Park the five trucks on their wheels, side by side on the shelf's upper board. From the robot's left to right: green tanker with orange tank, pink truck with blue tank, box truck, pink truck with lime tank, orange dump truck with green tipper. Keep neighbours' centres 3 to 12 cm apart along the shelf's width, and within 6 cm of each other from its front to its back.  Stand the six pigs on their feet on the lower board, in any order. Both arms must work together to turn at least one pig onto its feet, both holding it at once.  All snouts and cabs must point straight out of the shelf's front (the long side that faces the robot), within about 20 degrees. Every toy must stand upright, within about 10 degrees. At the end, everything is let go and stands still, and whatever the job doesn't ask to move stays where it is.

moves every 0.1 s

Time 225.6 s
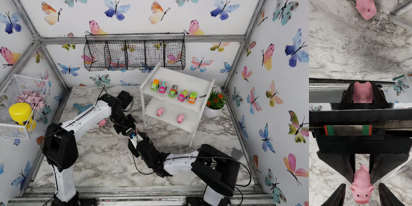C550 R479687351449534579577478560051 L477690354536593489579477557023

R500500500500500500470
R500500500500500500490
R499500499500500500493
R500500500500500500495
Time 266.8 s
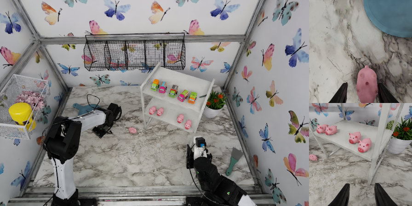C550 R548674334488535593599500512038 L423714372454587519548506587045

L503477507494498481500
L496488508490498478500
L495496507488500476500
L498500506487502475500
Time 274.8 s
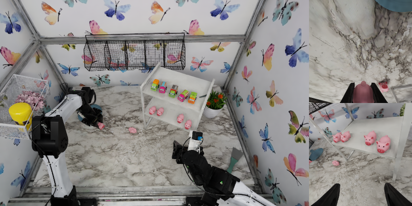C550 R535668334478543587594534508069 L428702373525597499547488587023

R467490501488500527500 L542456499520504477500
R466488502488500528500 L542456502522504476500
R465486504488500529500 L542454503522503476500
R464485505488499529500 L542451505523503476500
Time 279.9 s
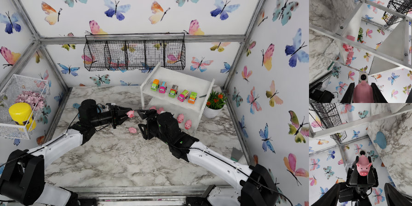C550 R488651355429528564502593462069 L478659368589518542500408539023

R492505506497492507500 L500500500
R486509511496490508500
R483511512496490508500
R484507506497491507500
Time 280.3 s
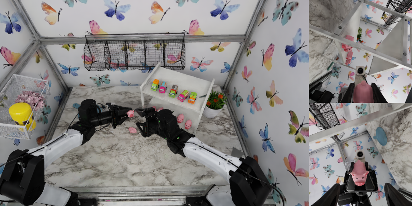C550 R485656359423527558500591458069 L478659368589518543500408538023

R485500504499494506500 L500502499
R487493505501497505500 L500502499
R488493506501499504500 L500502499
R490498506 L500503499
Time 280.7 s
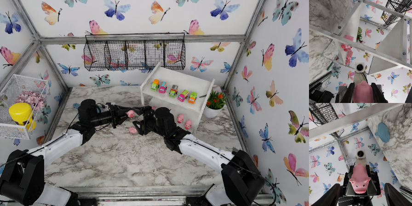C550 R481655361420524556498591459069 L478659368589517543500407538023

R494501504 L500503500
R494502504 L500503500
R494501504 L500503500
R492501505 L500503500
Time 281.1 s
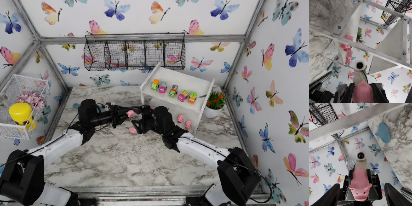C550 R479656363420523556498591459069 L478659368589517543500407538023

R493501503 L500503500
R495501501 L500503500
R497501498 L500503500
R498500498 L500503500
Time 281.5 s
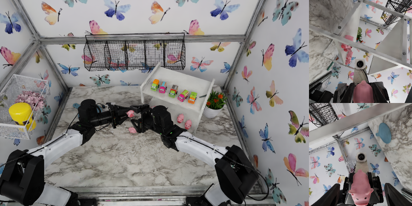C550 R479656364420523556497591459069 L478659368589517543500407538023

R498500498 L500503500
R498500498 L500502500
R498501498
R498500498
R498500498
R498501498
R498501498
R498501498
R499501498
R499501498
R499501498
R499501498
R499501498
hold
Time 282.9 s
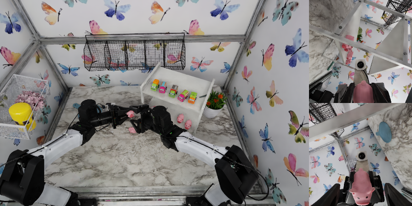C550 R478656364420523555497591458069 L478659368589518542500408538023

hold
hold
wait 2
R501501500500500500460
R501501500500500500460
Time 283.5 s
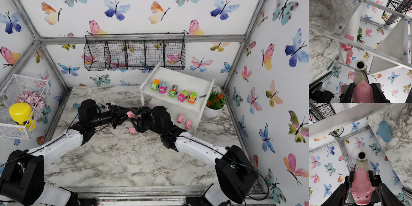C550 R478656363420523555497591458041 L478659368589518542500408538023

R501501500500500499469
R501501500500500499490
R501501500500500499495
R501501500500500499495
R501501500500500499495
R500501500500500499505
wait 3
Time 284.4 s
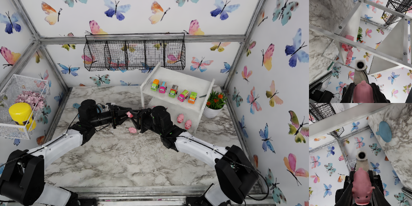C550 R478656363420523555497591458026 L478659368589518543500407538023

R501501500500500499507 L500501500499500500529
L500501500499500500529
L500501500499500500518
hold
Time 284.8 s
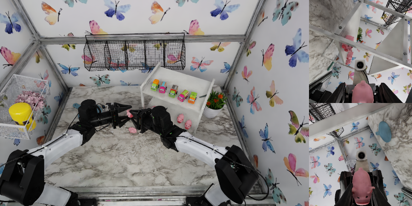C550 R478656363420523555497591458026 L478659368589518543500407538052

hold
hold
hold
hold
